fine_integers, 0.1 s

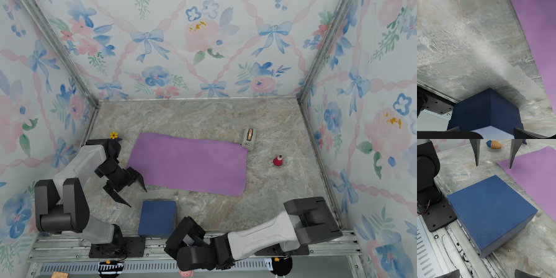R 16 59 66, 49 67 -55, 81 -58 1, 74. L 160 233 95, -27 -30 -91, 75 -66 -1, 74. Camera -132 -47 922, 56 1 -83, -1 -100 -1
1570,5851,6649,-21716,-11235,-11809,7400,16015,23305,9459,26563,12078,-5713,7400

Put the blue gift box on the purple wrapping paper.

2058,6480,5830,-21731,-11238,-11826,7400,15873,22983,8025,26567,12055,-5692,7400
